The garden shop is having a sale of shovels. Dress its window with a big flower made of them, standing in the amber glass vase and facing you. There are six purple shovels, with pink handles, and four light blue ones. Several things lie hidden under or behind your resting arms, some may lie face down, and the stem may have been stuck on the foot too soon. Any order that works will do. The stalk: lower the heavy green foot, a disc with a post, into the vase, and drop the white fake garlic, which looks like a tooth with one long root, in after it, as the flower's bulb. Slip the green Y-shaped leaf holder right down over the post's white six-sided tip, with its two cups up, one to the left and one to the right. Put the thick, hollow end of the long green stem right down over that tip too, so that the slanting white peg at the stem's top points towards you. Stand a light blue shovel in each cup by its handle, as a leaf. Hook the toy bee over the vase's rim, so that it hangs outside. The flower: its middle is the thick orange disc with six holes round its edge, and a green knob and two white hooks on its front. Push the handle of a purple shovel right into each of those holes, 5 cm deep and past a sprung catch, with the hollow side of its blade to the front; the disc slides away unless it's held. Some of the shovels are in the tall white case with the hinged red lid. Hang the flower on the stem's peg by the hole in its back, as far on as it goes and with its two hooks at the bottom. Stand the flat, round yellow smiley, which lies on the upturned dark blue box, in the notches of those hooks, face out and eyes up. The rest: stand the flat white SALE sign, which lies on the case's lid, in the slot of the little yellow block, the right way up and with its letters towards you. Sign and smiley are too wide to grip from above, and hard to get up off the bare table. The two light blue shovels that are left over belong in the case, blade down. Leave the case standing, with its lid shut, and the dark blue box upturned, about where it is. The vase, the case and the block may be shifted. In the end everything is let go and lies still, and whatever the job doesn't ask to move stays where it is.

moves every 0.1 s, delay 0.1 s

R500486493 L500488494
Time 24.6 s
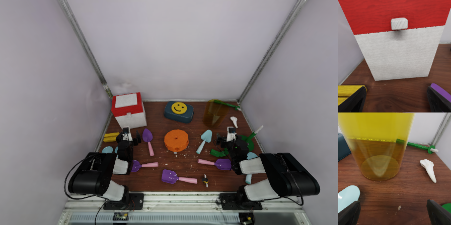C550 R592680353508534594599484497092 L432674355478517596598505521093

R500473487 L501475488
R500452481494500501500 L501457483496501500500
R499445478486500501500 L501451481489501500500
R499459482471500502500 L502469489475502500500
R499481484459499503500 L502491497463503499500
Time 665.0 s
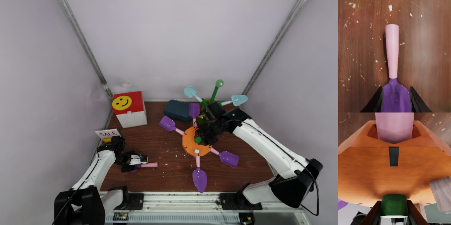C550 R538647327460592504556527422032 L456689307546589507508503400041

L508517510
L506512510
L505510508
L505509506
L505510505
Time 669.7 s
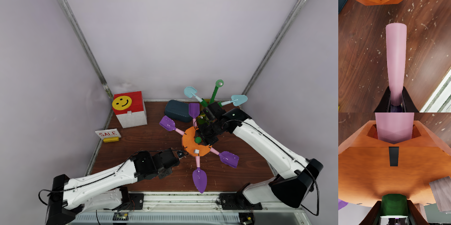C550 R538647327460592504556527422032 L496665304522588541549527417018

L508487511506495493490
L508487510506495493490
L507488509506496494490
L506490506504498495490
L504492504503499496490
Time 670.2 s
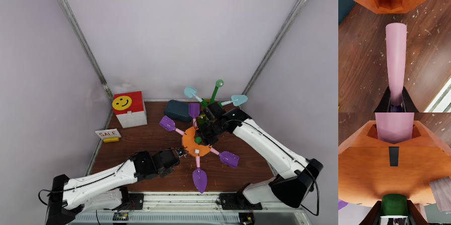C550 R538647327460592504556527422032 L497663306523586546553528420018

L502495501
hold
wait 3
L502501502
L505501505499501501490
L507500506
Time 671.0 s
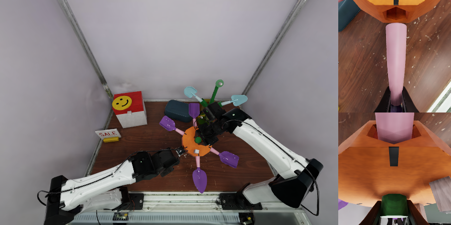C550 R538647327460592504556527422032 L498661307526584548555528421018

L509502506
L506504504499502502490
L506505504499502502490
L506505505499502502490
L508505506
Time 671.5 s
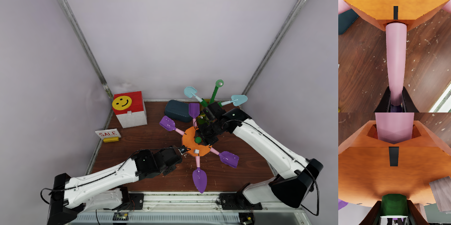C550 R538647327460592504556527422032 L501660308526583548555528421018

L508505506
L505505504
L503504503
L502503502
L502503502
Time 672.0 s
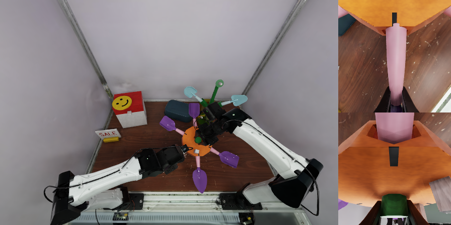C550 R538647327461592504556527422032 L502660309526584548554529421018

L502503502
L502503502
L502503501
L501504500
L500503499
L500502499
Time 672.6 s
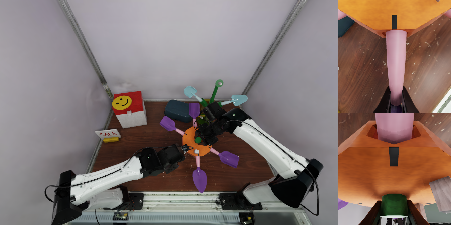C550 R538647327461592504556527422032 L503661310526584548554529421018

L499502499
L499502499
L499502499
L499502499
L499502499
L499502499
L499502499
L499502499
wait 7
R498499498500499501490 L501500499
R496499497 L503499499499499499490
R494499495499498502490 L505498501
R492498494498498503490 L507496503
R492497493497497504490 L511495505500499498490
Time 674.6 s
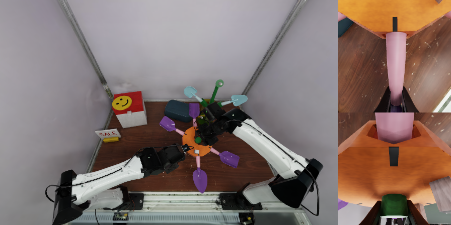C550 R538647326461592504556527422032 L504661310526584547554528420018

R491497493497497505490 L512494506
R490497493497497505490 L513494506
R490497493497497506490 L514493507
R489497492497497506490 L515493508501499497490
R487496491496497507490 L516492509502499496490
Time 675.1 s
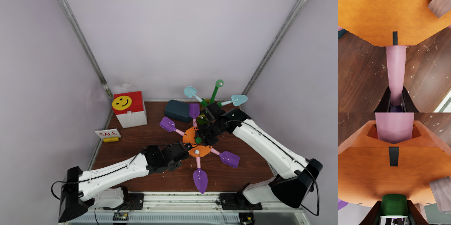C550 R538647326462592503557526422032 L507661311525585547553528420018

R486496491496496508490 L515492508502499495490
R484495490495496509490 L516491508502499495490
R483495489495495509490 L517490509502500494490
R483494489495495510490 L518489509503500494490
R482494488495495510490 L518489509503500494490
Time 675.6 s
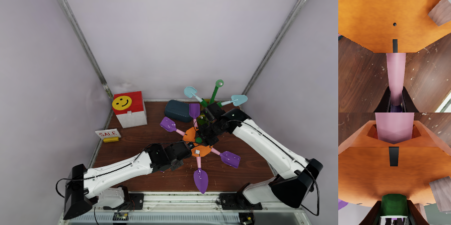C550 R539648326463593504557526422032 L509661312524585546553528420018

R481494487494495510490 L519488510503500494490
R480494487494495511490 L519488510503500493490
R481494487495495510490 L516489509503500494490
R482494489495495510490 L514489507503499494490
R483495490496495509490 L513490507503499494490
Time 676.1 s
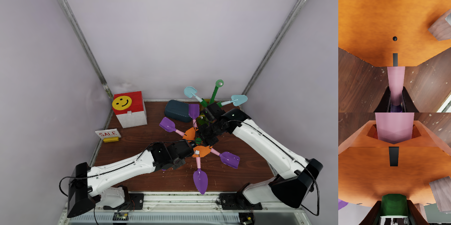C550 R538647326462592502557526422032 L511660314525585546553528420018

R483495490496495509490 L512490507503499494490
R484495490496496509490 L511490507503500494490
R485495491496496508490 L511490506503500495490
R485495491496496508490 L511490506503500495490
R486495491496496508490 L511490506503500495490
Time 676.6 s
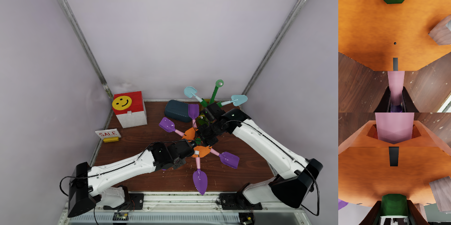C550 R538647325461592502557526422032 L512660314525585546553528420018

R486495491496496508490 L511491506503500494490
R486495491496496508490 L511490506503500494490
R489496493497497506490 L505496502501500497490
R493497496498498504490 L498502499499501501490
R497499498499499502490 L499502499499501501520
R501500500500500500490 L499501499500500500520
L495489494500500500517
R507502504502501497490 L490477489
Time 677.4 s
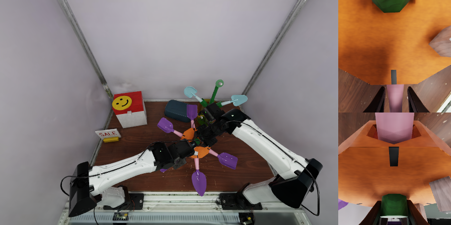C550 R536647324458591500557526423032 L512661314525585546553527420036

R510503506502502495490 L479460496502495498500
R511503507502503495490 L470446505504490494500
R511503507502503495490 L456441521506483489500
R511503506502503495490 L446442535508477487500
R510503506502502495490 L438447540509474487500
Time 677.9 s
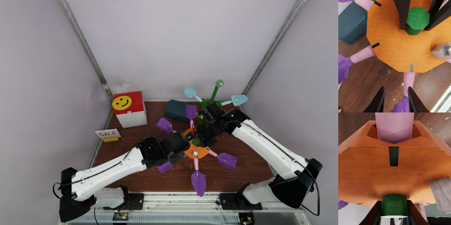C550 R535647324457590499558527423032 L507645317530580552563525426036

R509503505502502495490 L437449538510474487500
R504491510506501498490 L435449532511474486500
R499479515509501500490 L433448528512474484500
R494464521514502503490 L431448523513473482500
R492458525517502504490 L431448520514473481500
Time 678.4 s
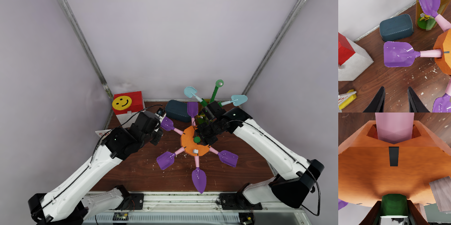C550 R536642327459591507557531424032 L480625334521567572589518457036

R495456525518504504490 L436452517514474478500
R499456527518506504490 L440456516514475475500
R502455527518508504490 L456470523511481470500
R505452528518510505490 L471480530508486466500
R510452529518512506490 L500498539503496462500
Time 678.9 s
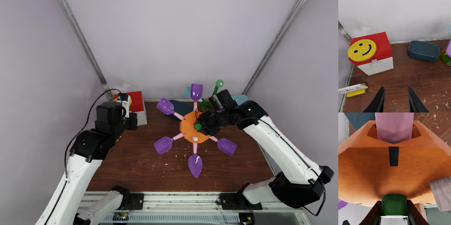C550 R535624335454584529551551431032 L452611343506550586600495496036

R514451529518513506490 L522514546497504460500
R520451531518515507490 L542525547493512460500
R523448531519516508490 L552524544491516460500
R526448531519517509490 L561519536491518461500
R528446531520518509490 L566515531490520462500
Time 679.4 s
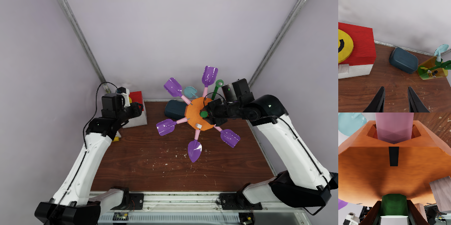C550 R542608342456575549538565434032 L460621362531549581588452496036

R531445532521519510490 L572512524489522464500
R534444532521519511490 L578511518488524466500
R537447535521519512490 L583504511488526468500
R538448536520518513490 L585495506489527468500
R535455540519516512490 L586487500490529470500
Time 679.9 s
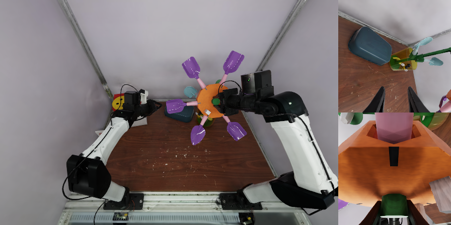C550 R556596351464564567517576437032 L488634373568543559559420491036

R530460541518513512490 L586485494491530472500
R519472542516508509490 L574484488492527476500
R508482542514503507490 L562483485494524480500
R499487534511500505490 L536482487497516487500
R495490526509499504490 L517481491500510491500
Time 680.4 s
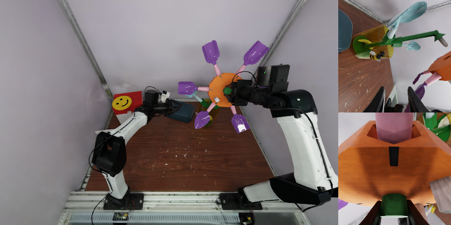C550 R568590361471554579501583444032 L519636373593526528530405489036

R495490519508499503490 L505483493501505495500
R496488516509499503490 L503487495501503497500
R497488516509500503490 L502490496
R497488515508500503490 L501491497
R498487513508500502490 L501492497
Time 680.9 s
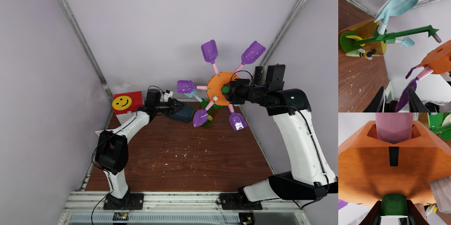C550 R568591364469553579501583444032 L522634372595521522524404488036

R498485510508500502490 L500494498
R499488509507500501490 L500496498
R499492507504500501490 L500497498
R499496504 L500498499
R500498502 L500498499
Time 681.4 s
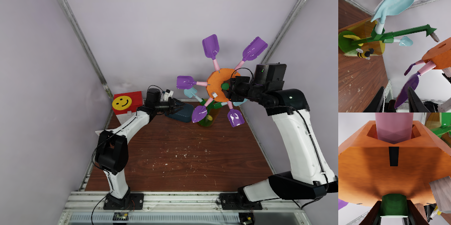C550 R567588366468548582499586449032 L522633372595521522524404487036

L500498499
R500498499 L500498499
R500497499 L500498499
R500497499 L500498499
R500497499 L500498499
R500497499 L500498499
R500498498 L500498499
L500498499
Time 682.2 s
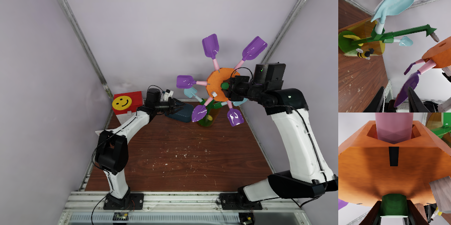C550 R567588367468547582499586450032 L522633372595521522524404487036

L500498499
hold
hold
hold
hold
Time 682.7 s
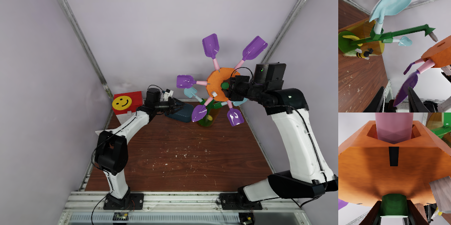C550 R567588367468547582499587450032 L522632372596520522523404487036

hold
R500501502500502500490
R500503506501504500490
R501504509501504500490
R503506512501503500490
R502507511
R502509512
R501511513
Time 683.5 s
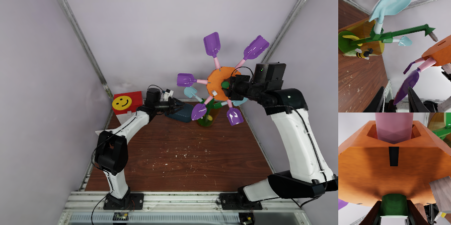C550 R568587368469546583497587451032 L522632372596520522523404487036

R500511512
R500513513
R501515514
R502513513
R502511511
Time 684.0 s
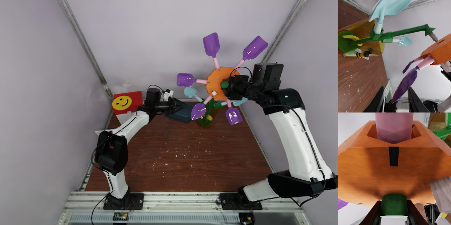C550 R567589370470546584497587451032 L522632372596520522523404487036

R501509509
R501508508
R501508508
R500509508
R500508507
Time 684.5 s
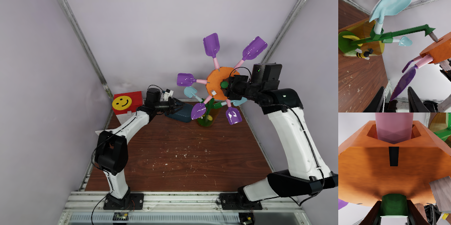C550 R568589371470546584497587451032 L522632372595520522523404487036

R500506505
R501502502
hold
R501498499
hold
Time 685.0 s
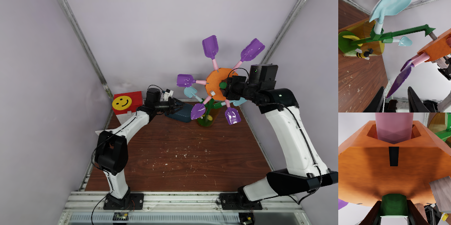C550 R568591373470547583497587450032 L522632372595520522523404487036

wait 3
R500501501500501499490
R500502504500503499490
R499503505
R501504508500503499490
R500506510
R500507510
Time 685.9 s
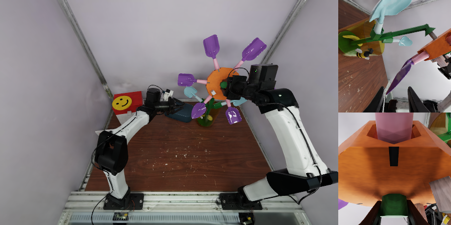C550 R569591373473546584497587451032 L522632372595520522523404487036

R500507510499502500490
R500507510
R500506509
R501506510
R501506511
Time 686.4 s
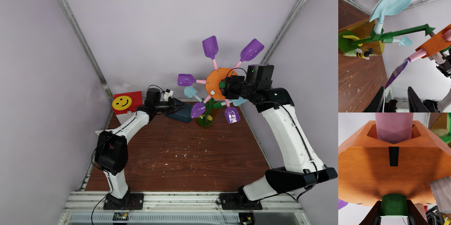C550 R568593376473547584497587451032 L522632372595520522523404487036

R500506510499501500490
R501506511
R502505511
R502503509
R501500506
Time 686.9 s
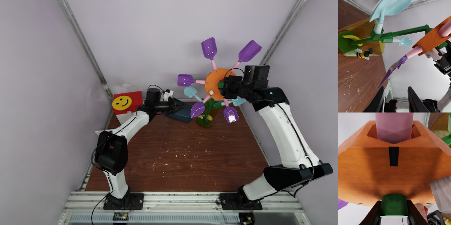C550 R569596379474548584497587450032 L522632372595520522523404487036

R500501503
R500501503
R500501503
R500501503
R500501503
R500501503
R500501502
hold
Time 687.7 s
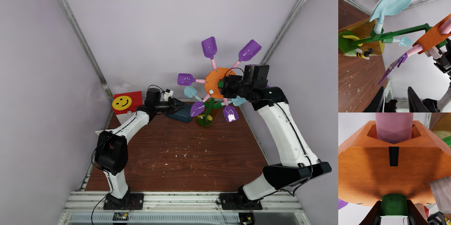C550 R568595380474547584497587451032 L522632372595520522523404487036

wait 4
R501501499499499500490
R502501499499497500490
R502500498499495499490
R501500497500494499490
R500500497500493499490
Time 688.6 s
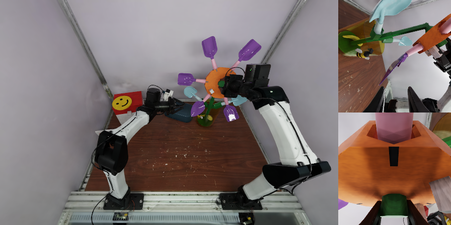C550 R569595381471547583497587450032 L522632372595520522523404487036

R500499496501493499490
R500499496501492499490
R499500496501492499490
R500500496500492499490
R500500496500492499490
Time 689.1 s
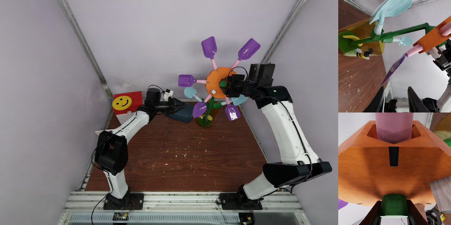C550 R570595380466547582501587451032 L522632372595520522523404487036

R500499496500492499490
R500500496500492499490
R500500496500492499490
R500500496500491499490
R500500497500491499490
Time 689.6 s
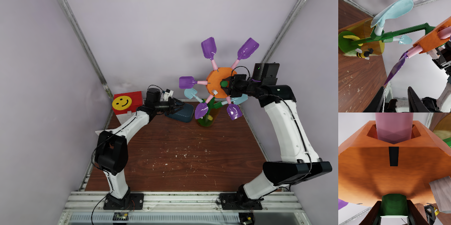C550 R572595380460547579505587451032 L522632372595520522523404487036

R500500497500491499490
R499500497500491499490
R499500496501491499490
R499500496501491500490
R499500496500491500490
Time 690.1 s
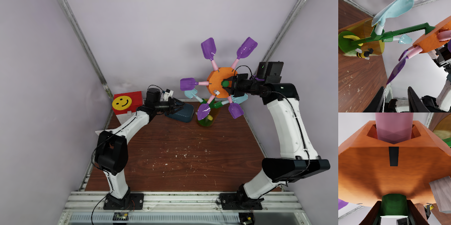C550 R573595381454547575509587451032 L522632372595520522523404487036

R499500497500491500490
R498500497500491499490
R498500496500491499490
R497500495500492499490
R496500495500495500490
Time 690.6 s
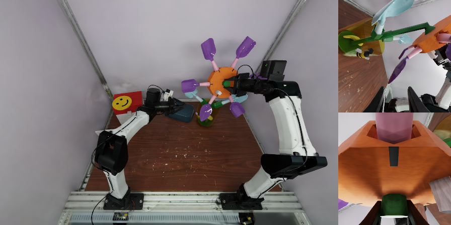C550 R575595381449547572513587452032 L522632372595520522523404487036

R494500495500499500490
R493500496500502501490
R492500496500504501490
R494500496500505501490
R494500495500507501490
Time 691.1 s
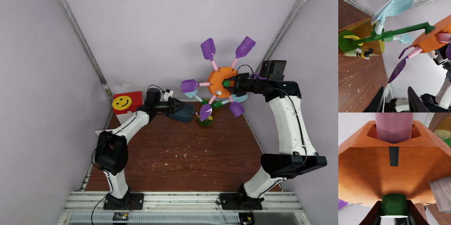C550 R574595381448547572513587453032 L522632372595520522523404487036

R496500496500508501490
R497500496499508501490
R496499496499508501490
R496499496499508501490
R497499495500507501490
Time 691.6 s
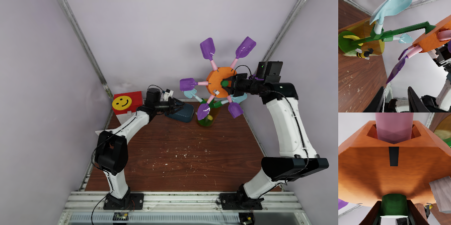C550 R573595381454547575510587452032 L522632372595520522523404487036

R499500495500505501490
R499500495500503501490
R499500495
R499500495
R499499495
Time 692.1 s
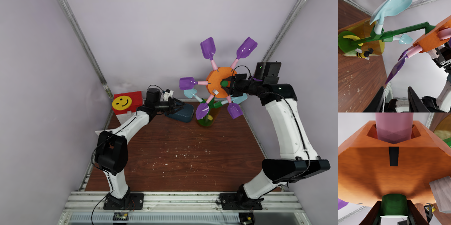C550 R572595381456547577508587451032 L522632372595520522523404487036

R499499497
R499499498
R499499498
R499499498
hold
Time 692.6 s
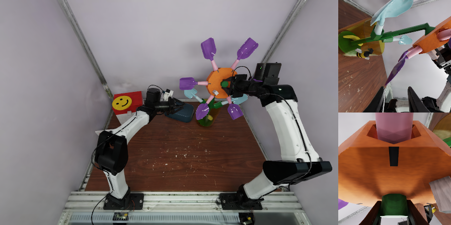C550 R572595380458547577507587451032 L522632372595520522523404487036

hold
hold
R499499500500499500514
R499499500500499500510
R499499500500499500509
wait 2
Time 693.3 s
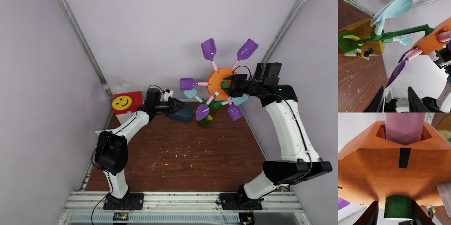C550 R572595380458546578507587452042 L522632372595520522523404487036

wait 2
R504496491 L492503499496495499496
R508492483 L485507498492490499500
R513486471 L471510496487481498500
R517479460 L461505496486473496500
R522473446501499499500 L451501498488466493500
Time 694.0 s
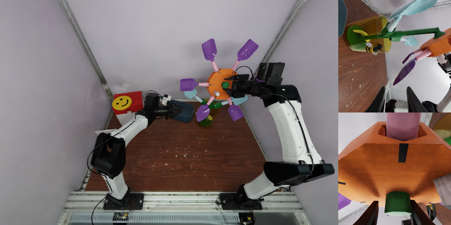C550 R574593377457547577507587451042 L518639368593525528526403500033

R524472438502497498500 L446499502490462492500
R525495431497493495500 L442499505494460491500
R524519431491489494500 L440500507496458492500
R524554447487483493500 L435499507500457492500
R522582462485477494500 L431497507503456493500
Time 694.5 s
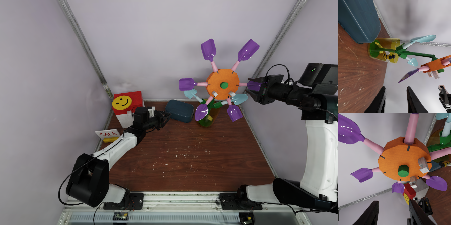C550 R588579353460540582514591462041 L499645362575528561517404523033

R516587480488477495500 L426495507507456494500
R510575489495478496500 L422493507509456495500
R500544492500482498500 L418491506511456496500
R494519492503487499500 L416489505512456497500
R492504493503492500500 L412487503513457499500
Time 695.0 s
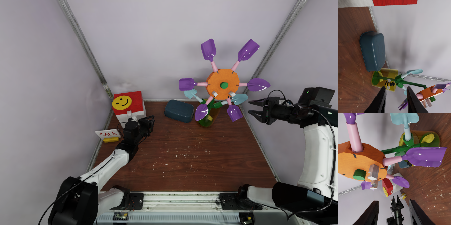C550 R597603347450551569529586457041 L473648361536523590503403523033

R493506494499495502500 L408486502514457500500
R495509495497497504500 L405485502514460500500
R496511496495498504500 L406484503514463501500
R497512496495498504500 L421484503513471501500
R498509497495499504500 L437487504511479501500
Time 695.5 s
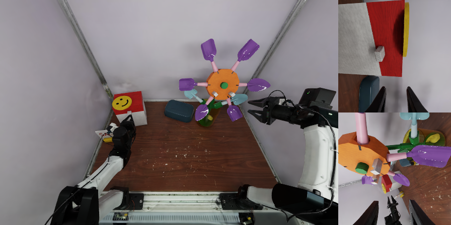C550 R595602346447549569532587463041 L439646362488510599497401510033

R499507498496500503500 L463492503507488501500
R500505499497500502500 L481494501505494501500
R500504500 L493495500504497500500
R501503501 L495497500503498500500
R501502501 L496499500
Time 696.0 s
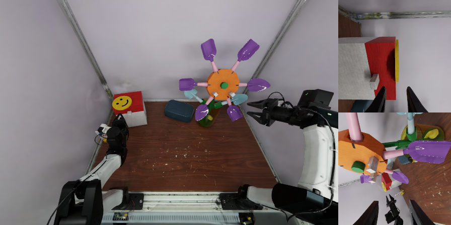C550 R595604345445550567531587461041 L427643363475504597497400503033

R501502501 L495501500
L496502500
L497502500
L497500500
hold
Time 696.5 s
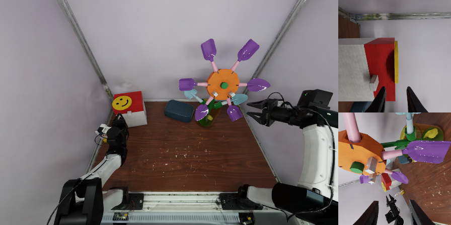C550 R595605346445550567530587460041 L426643363474502596497400502033

hold
hold
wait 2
L498500509
L495499517
L493496525
